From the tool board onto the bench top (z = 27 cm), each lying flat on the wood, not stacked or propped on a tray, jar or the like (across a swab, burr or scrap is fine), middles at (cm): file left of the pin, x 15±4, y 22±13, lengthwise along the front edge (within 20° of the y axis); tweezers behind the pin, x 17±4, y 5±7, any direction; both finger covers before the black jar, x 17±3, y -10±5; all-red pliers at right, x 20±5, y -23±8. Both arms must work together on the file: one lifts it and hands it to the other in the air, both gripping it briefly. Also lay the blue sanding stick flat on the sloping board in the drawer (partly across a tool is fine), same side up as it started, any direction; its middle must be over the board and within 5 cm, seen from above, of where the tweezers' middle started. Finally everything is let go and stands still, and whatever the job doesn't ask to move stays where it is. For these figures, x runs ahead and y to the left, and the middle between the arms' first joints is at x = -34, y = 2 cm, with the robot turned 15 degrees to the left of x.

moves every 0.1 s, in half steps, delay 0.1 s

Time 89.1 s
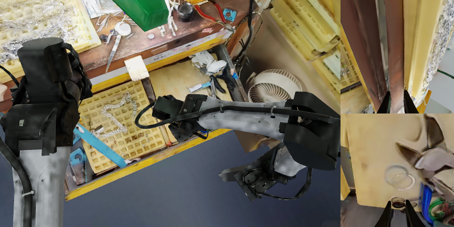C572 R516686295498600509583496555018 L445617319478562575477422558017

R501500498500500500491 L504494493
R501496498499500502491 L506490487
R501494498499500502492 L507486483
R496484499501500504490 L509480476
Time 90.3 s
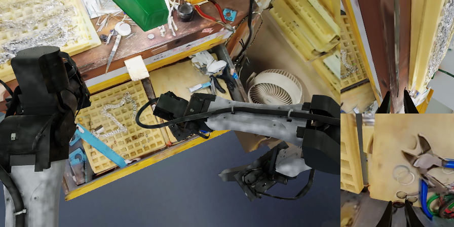C572 R513680295490599513583501555016 L446616312478565573477424561017

R501456496 L516458473508500500500
R499452498500500506490 L518460474508500500500
R495448496502500507490 L516458473508500500500
R494452498502500507490 L515458477508498500500
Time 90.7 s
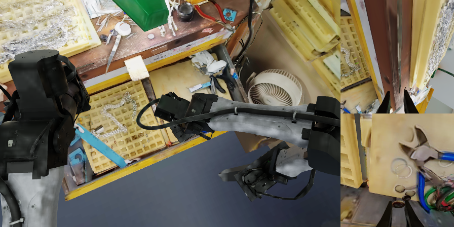C572 R515678294492599512583500555016 L446614309478565573477424561017

R492458498502500507490 L514460481508498500500
R496464501502500507490 L515464484508500500500
R496466501500500506490 L515466486506500500500
R496466501500500506490 L513466485506500500500
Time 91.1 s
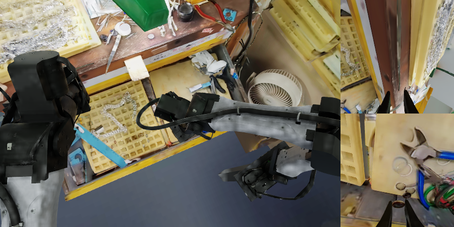C572 R514677294491599512583501555016 L447614308478565573477424561017

R496468501500500506490 L510468488508500500500
R494472500502500507490 L504472493508498500500
R498484499 L501486496
R501496498 L501502502
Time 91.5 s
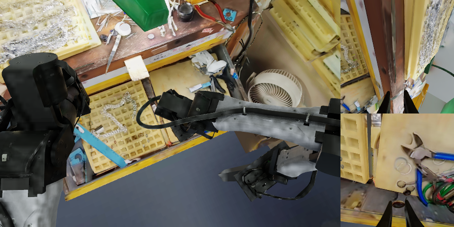C572 R514672294488598514583502555016 L448608306477562575477421557017

L501510504
L501510504
L501510504
L501510504
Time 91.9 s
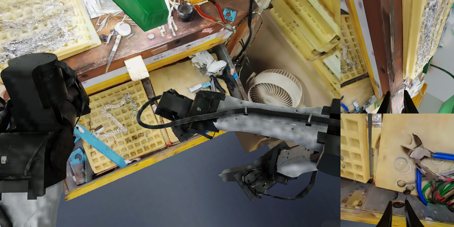C572 R514672294488598514583502555016 L448608306477561576477421557017

L501508504
L501508504
L501508504
L501508504
L499508504
R504474501503500503490 L499508504
R508448502507500506490 L499508502
R508410521513502512490 L499504502
R508388542518502516490
R515384563522502517490
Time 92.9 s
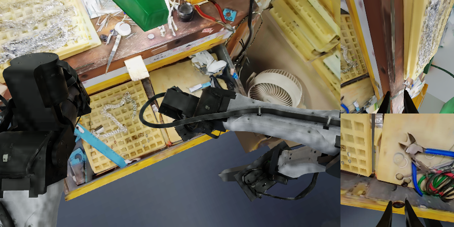C572 R515661294484598516583505555016 L448609307477562575477422558017

R522390580523502513490
R524396588524500511490
R521398592524498509490
R518402593523496507490
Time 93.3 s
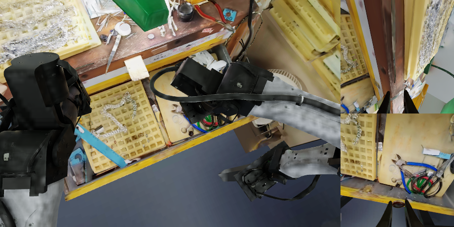C572 R518642306476594525585508552016 L448609307477562575477422558017

R515404596523496507490
R509412603522496504490
R502428605519494499490
R491444608518494497490
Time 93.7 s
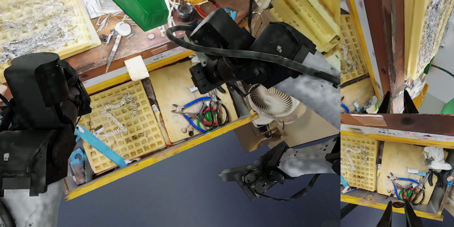C572 R520623321469588537585508552016 L448609307477562575477422558017

R485450608515492498490
R483466599513492498490
R483482587511494497490
R485498566508494494490
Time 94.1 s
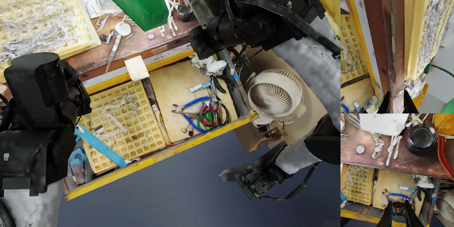C572 R517613337467583545585505553016 L448609307477562575477422558017

R484514556506494493490
R485526550504496495490
R488530547504496495490
R489526545505498497490
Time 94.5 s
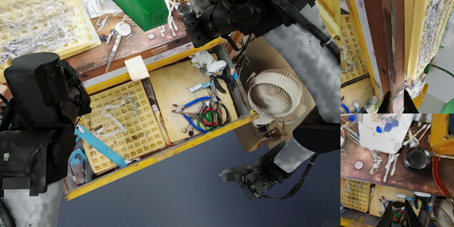C572 R515613342466581547584503555016 L448609307477562575477422558017

R491528537
R492536533500498494490
R493544529497498491490
R493550531495500490490
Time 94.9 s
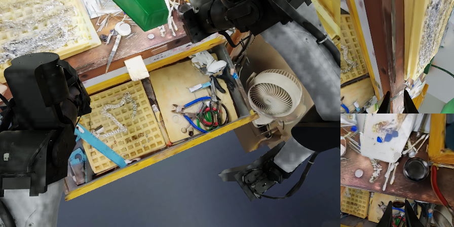C572 R513613345465580549583503555016 L448609307477562575477422558017

R492548533496500493490
R495540530497500495490
R500536523498500493490
R501538517496500493490
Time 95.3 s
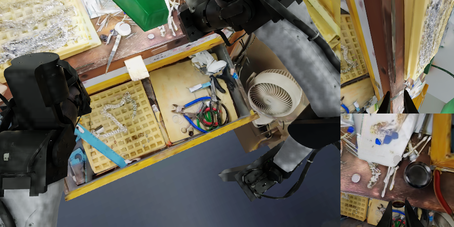C572 R512614347465579550583503555016 L448609307477562575477422558017

R501538517496500493490
R501536517496500493490
R501536517496500493490
R502530515496500493490
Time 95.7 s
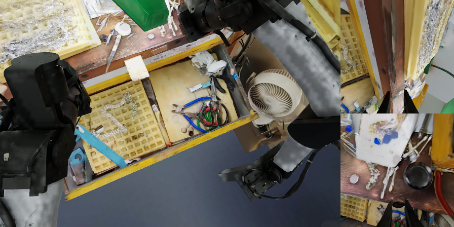C572 R512616347466580549583502555016 L448609307477562575477422558017

R501524511497500495490
R502512507
R501504502
R504504501
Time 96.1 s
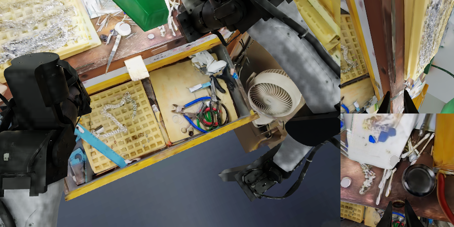C572 R512619349467581548583501555016 L448609307477562575477422558017

R504504499
R504504501
R502504501
R502504499
R502504499
R502504499
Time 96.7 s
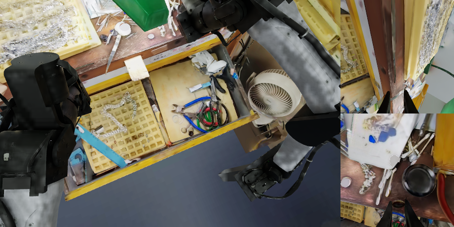C572 R512619349466581548583501556016 L448609307477562575477422558017

hold
R502504499
R501504498499500498514 L502500494498502501500
R501504498499500498510 L504498487495504503500
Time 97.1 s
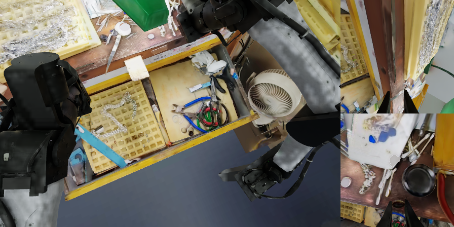C572 R512619349466581548583502556019 L448610307477562575477422558017

R500502500498500499506 L506496479494508507500
R498496499 L507490475493510508500
R502476492 L510494465490512512500
R508456486 L512496458490514514500
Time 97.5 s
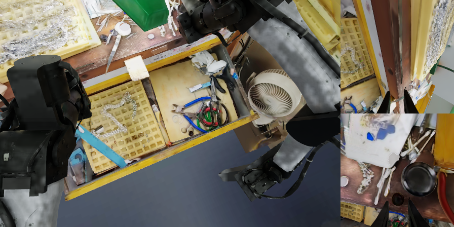C572 R513620348467582547583501555026 L448612305478566571481425564017

R511452478498500501500 L514502452491518518500
R509450476498502506500 L516514444486520519500
R511472457496504507500 L514528446483522522500
R511494443492506506500 L511538449483522522500
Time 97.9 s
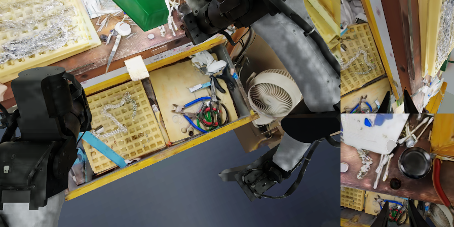C572 R517618344472586542583500555026 L450615298479570568492429570017

R511496447494506507500 L509528461487516517500
R504492438498506508500 L506526466489516517519
R499496431498506508500 L506530464489516517519
R499506425494508505500 L505536462488516519508
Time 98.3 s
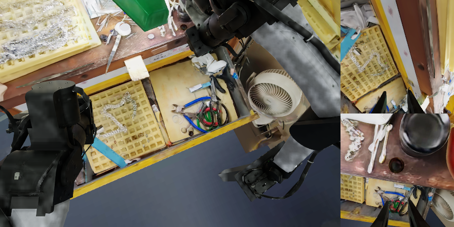C572 R520625335477591534585501553026 L451623292480576562505437578035

R498514429494510505500 L505540462488516519510
R498522435496510505500 L503544461488516519510
R498522437497510503500 L501546461487516521505
R499524439497512503500 L501550463486516521500
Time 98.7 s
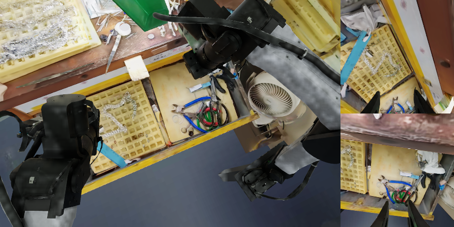C572 R520635324483595526586502551026 L452632287479579558516444582045

R496526443499512504500 L500552465486516521500
R497528445499512504500 L498554466486516521500
R497530445498512501500 L498558466485518523500
R495532446498510501500 L498558466485518523500
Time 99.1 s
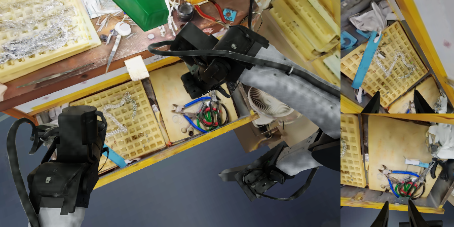C572 R521645314489597520588500547026 L452643283478582552527454585045

R494534450497510503500 L496558465485518523500
R494536450497510503500 L494558469485518523500
R492538450497512503500 L492560471484518525500
R488536449495510503500 L491558472484518525500
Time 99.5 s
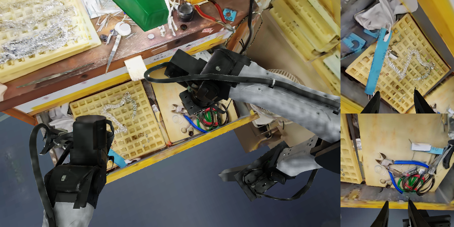C572 R522657306496599515589497545026 L452654279475585547539464585045

R488540450493512502500 L491566474482518524500
R487546452491512502500 L488572476481520523500
R484552454489510501500 L488576478478518525500
R485554458488510499500 L487578480476518524500
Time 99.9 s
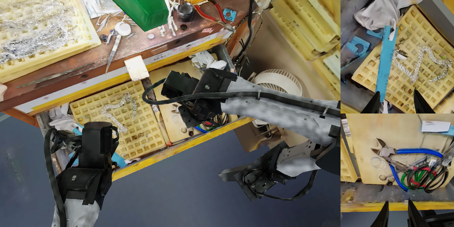C572 R522666299500599511591495541026 L451663277472585543550474583045

R485552464488508499500 L486570485479516521500
R486544471489508501500 L487558488482514520500
R484534477493506502500 L487550488484512518500
R485526481494504505500 L486544492487508515500
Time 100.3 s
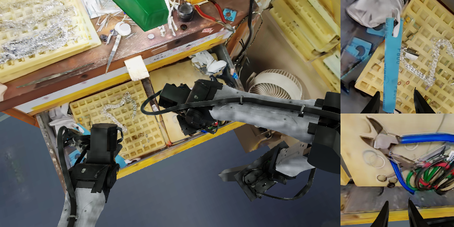C572 R523675295505600505592493538026 L450671277469587539557485580045

R484520485496502505500 L486538492490506512500
R484516489 L486534492493502510500
R484514491 L484530491493502508500
R486514492498502506500 L482530491491500508500
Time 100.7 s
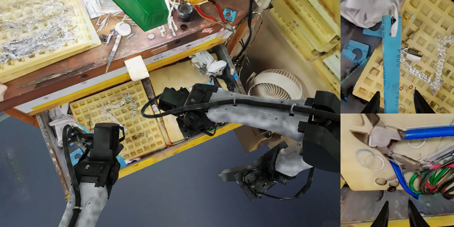C572 R523679295505600504592494537026 L449675278468586539561487578045

R486512492 L484532491491500508500
R486512492 L484532491494500507500
R485506494 L484522491496498507500
R485502494 L485518487494498507500
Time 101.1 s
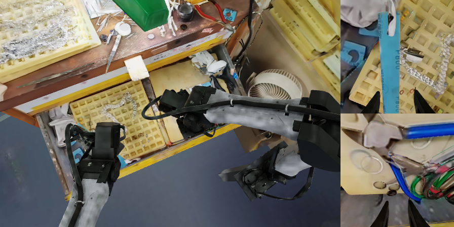C572 R523681294506600503593494537026 L449677279468586538562489578045

R483498495 L487518486494498505500
R483496495 L487516486494498505500
R483496495 L487516486494498505500
R483496495 L489514486494496505500
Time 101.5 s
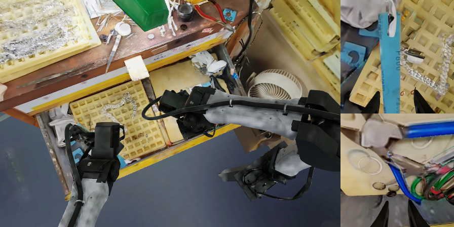C572 R523682294505600503593494537026 L449678279467587538562490578045

R485496494 L491514489496498505500
R489496495 L492508491
R492496498 L495504494
R496496501
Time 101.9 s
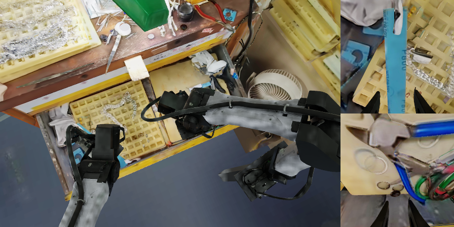C572 R522682293504600503593495537026 L448680277465587536562492578045

R496496501
R496496501
R498496501
R497496503
R497496503
R497496503
R498496501
R497496503
R497496503
R498500501 L496506505
R498504501 L493514508
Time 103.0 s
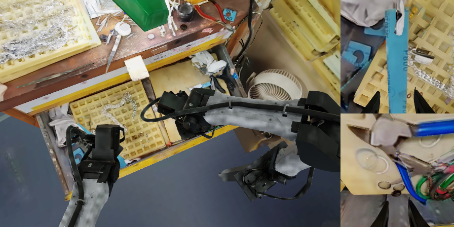C572 R521682293503600503593496537026 L447679278465586536562492578045

R498508499500500500500 L491522508501500498500
R501512498 L490530505
R503512497 L495524503
R506518495 L498522501
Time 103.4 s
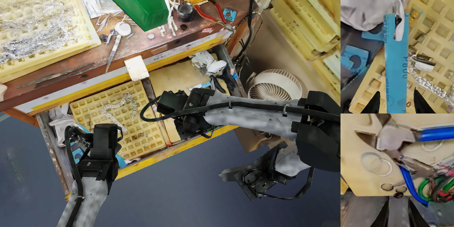C572 R520682294501600504593497537026 L445682279464586537561491579045

R508522494497500495500 L499520504
R511522493496500493500 L499518502
R514526489497500491500 L502514501
R514528489496500493500 L504510499
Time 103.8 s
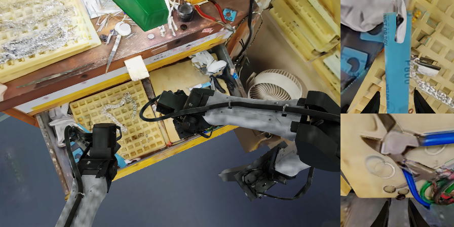C572 R519682294501600504593498537026 L444684280464586537561492579045

R514528489496500493500 L506508500
R518530489495502490500 L506508500
R520532487495502490500 L504508499
R519532487495502490500 L504506501
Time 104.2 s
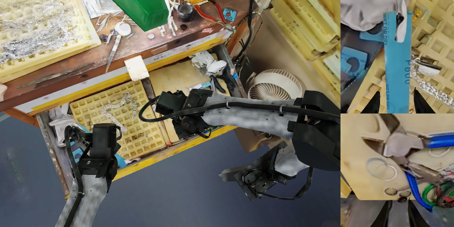C572 R519684294500600504593498536026 L445684280465586537561492578045

R520528487497500491500 L504504501
R518524489497500491500
R520522489497500491500
R519520491497500491500
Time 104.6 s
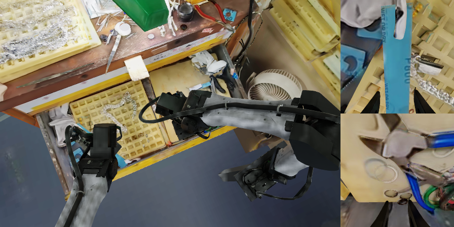C572 R519684294500600504593498536026 L445685280466586537562492578045

R520520489497500491500
R515518492496500493500
R510510495
R505504497
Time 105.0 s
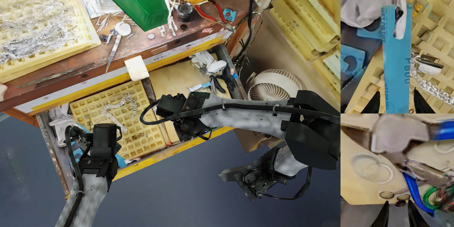C572 R521687293504600503593496537026 L445685280466586537562492578045

hold
hold
R502502499500500500482 L499498502502500501475
R502500499500502500482 L499498502502500501475
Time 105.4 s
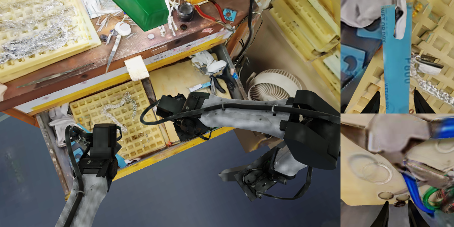C572 R521687293504600502593496537018 L445685280466586537562491578033

R502500501500500500490 L499498502502500501487
R502500501500500500491 L500498500502500501488
R502500501500500500492 L500498500502500501488
R502500501500500500492 L500498500
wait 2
R499496502 L498498499
R499494502501500502490 L498496499
R495484503503500505490 L500492500
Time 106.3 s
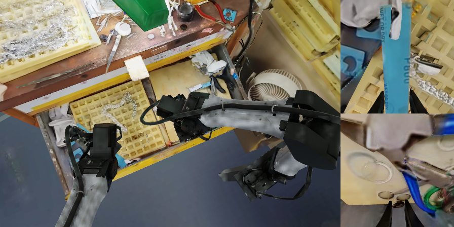C572 R521687292503600502593496536016 L445685280466586537562491578033

R493474504503500509490 L500490500504500499490
R488456507508500515490 L503486505501500496490
R483440509510500522490 L505482510498500493490
R485422502509500519490 L513476520497500491490
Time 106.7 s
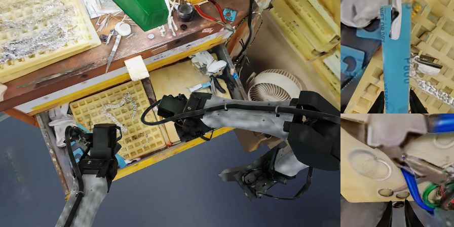C572 R520684293500600503593499536016 L445684280466587536562492578033

R493416494507500512490 L522474532497502489490
R491436495503500509490 L528476540498502491490
R476450505507500512490 L530478540498500491490
R474462509507500512490 L529468536500498494490
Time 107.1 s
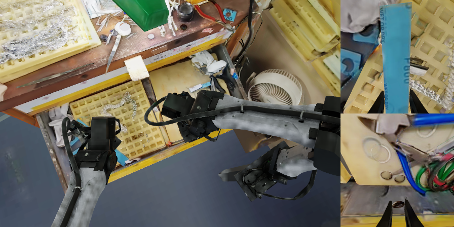C572 R522678291498600504593500536016 L446680283469589534562492578033

R477466508505500512490 L532460534
R477466508505500512490 L527462529
R477466508505500512490 L520466523
R482472505505500510490 L515474513
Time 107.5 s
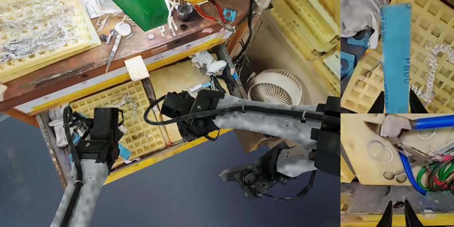C572 R520676292496600505593502536016 L449675287470589534562491578033

R489482503503500505490 L513476512
R496494501 L513476512
L515476513
L514476510
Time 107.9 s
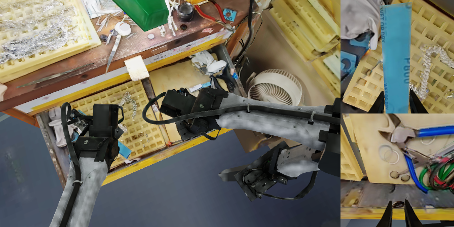C572 R519673292493600506593504536016 L450672288470589534562491578033

L514476510
L513478512
L511484512
L512488510
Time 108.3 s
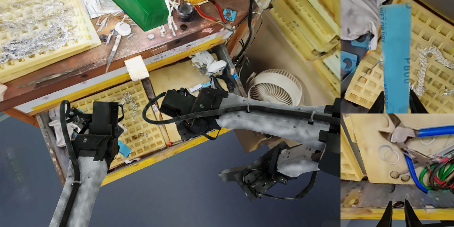C572 R519673292493600506593504536016 L450669288470589534562491578033

L510492507
L510492507
L510492507
L509496505
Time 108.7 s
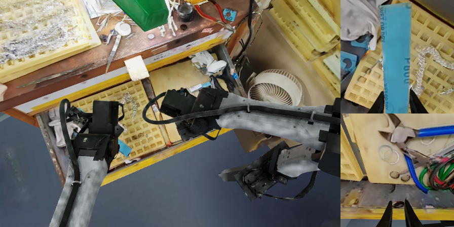C572 R519673292493600506593504536016 L451668289470589534562490578033

L506500502
hold
hold
hold
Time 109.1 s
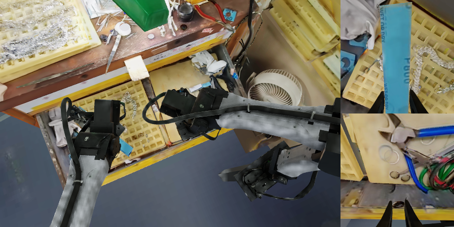C572 R519673292493600506593504536016 L451668289470589534561490579033

hold
R505472504506496502490 L510490503499506502490
R508444509511492505490 L518482503501508504490
R506422523516488511490 L527484506501512504490
R503408538520484516490 L529488507500514506490
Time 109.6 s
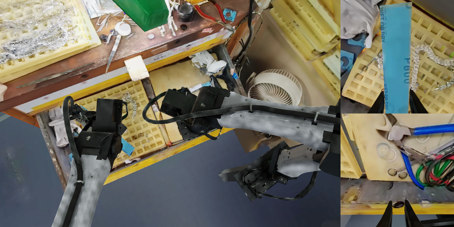C572 R520668292493599508593503538016 L454667290471589535563490577033

R507408548521482514490 L529490507499516510490
R510438538516488509490 L516494503498512508490
R512442543517488507490 L521504506497516510490
R515438548515486506490 L528510510497518512490
